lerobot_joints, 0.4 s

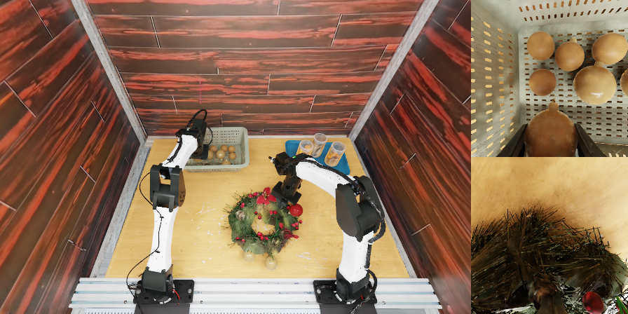R joints 25 113 85 -67 -14 63, 296 -121 67, -18 17 -97, -62 -79 -3, 0. L joints -10 141 128 -57 -11 -6, 560 248 74, 38 13 -92, 1 -99 -14, 47. Camera -126 55 892, 64 1 -77, 0 -100 -1
{"right_j1.pos": 25.4, "right_j2.pos": 112.7, "right_j3.pos": 84.8, "right_j4.pos": -66.6, "right_j5.pos": -13.7, "right_j6.pos": 62.8, "right_grip.pos": 0, "left_j1.pos": -9.7, "left_j2.pos": 140.8, "left_j3.pos": 128.4, "left_j4.pos": -56.6, "left_j5.pos": -11.1, "left_j6.pos": -6.4, "left_grip.pos": 51}

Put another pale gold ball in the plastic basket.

{"right_j1.pos": 25.4, "right_j2.pos": 115.4, "right_j3.pos": 81.9, "right_j4.pos": -62.7, "right_j5.pos": -11.4, "right_j6.pos": 62.6, "right_grip.pos": 1, "left_j1.pos": -9.1, "left_j2.pos": 144.2, "left_j3.pos": 128.7, "left_j4.pos": -54.4, "left_j5.pos": -12.4, "left_j6.pos": -6.0, "left_grip.pos": 45}
